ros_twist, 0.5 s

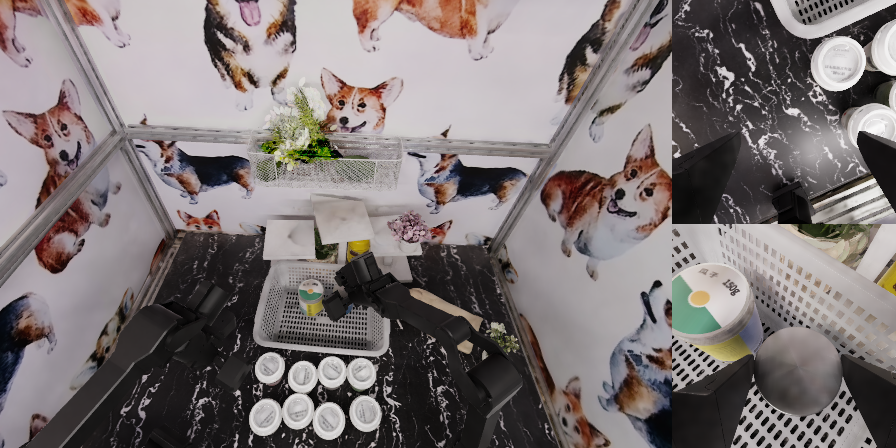R 404 -47 95, 52 42 -74, 62 -78 0, 58. L 166 224 191, 18 -9 -98, -47 -88 0, 82. Camera -91 -11 893, 69 -1 -72, 1 -100 3

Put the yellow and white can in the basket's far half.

right_twist: {linear: {x: 0.001, y: 0.000, z: 0.003}, angular: {x: 0.01, y: -0.01, z: 0.00}}
right_gripper: {position: 0.078}
left_twist: {linear: {x: 0.000, y: 0.000, z: 0.000}, angular: {x: 0.00, y: 0.00, z: 0.00}}
left_gripper: {position: 0.083}
